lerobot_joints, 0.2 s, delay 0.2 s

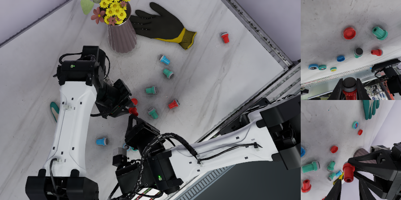R joints 74 104 71 -48 53 -33, 220 -6 124, 78 -14 -60, 62 28 73, 30. L joints -38 133 116 -85 29 -35, 268 -14 99, -43 -28 -86, 6 -96 29, 24. Camera 151 -5 773, 14 -11 -98, -61 -79 0
{"right_j1.pos": 74.2, "right_j2.pos": 103.8, "right_j3.pos": 70.6, "right_j4.pos": -48.4, "right_j5.pos": 52.6, "right_j6.pos": -33.0, "right_grip.pos": 31, "left_j1.pos": -38.2, "left_j2.pos": 133.1, "left_j3.pos": 116.3, "left_j4.pos": -84.9, "left_j5.pos": 29.2, "left_j6.pos": -35.0, "left_grip.pos": 25}

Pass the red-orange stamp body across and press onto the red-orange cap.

{"right_j1.pos": 71.3, "right_j2.pos": 100.3, "right_j3.pos": 63.7, "right_j4.pos": -37.2, "right_j5.pos": 49.4, "right_j6.pos": -40.8, "right_grip.pos": 30, "left_j1.pos": -38.2, "left_j2.pos": 133.7, "left_j3.pos": 116.7, "left_j4.pos": -84.6, "left_j5.pos": 29.1, "left_j6.pos": -34.7, "left_grip.pos": 13}
